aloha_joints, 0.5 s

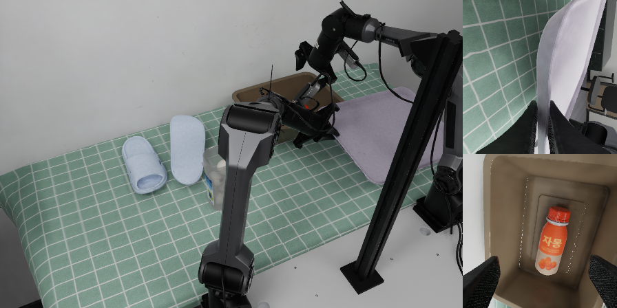R joints 18 110 -98 -6 62 100, 450 -188 174, 35 2 -94, -93 -14 -35, 84. L joints -43 111 -74 -74 44 21, 247 -128 142, -9 -80 -60, -15 -58 80, 8. Camera -393 477 872, 65 -32 -69, -44 -90 0
[-0.742, 1.937, -1.283, -1.285, 0.768, 0.364, 0.08, 0.306, 1.925, -1.704, -0.097, 1.077, 1.745, 0.84]

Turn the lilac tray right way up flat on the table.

[-0.745, 1.938, -1.283, -1.269, 0.774, 0.362, 0.00, 0.324, 2.066, -1.837, -0.042, 1.127, 1.901, 0.84]
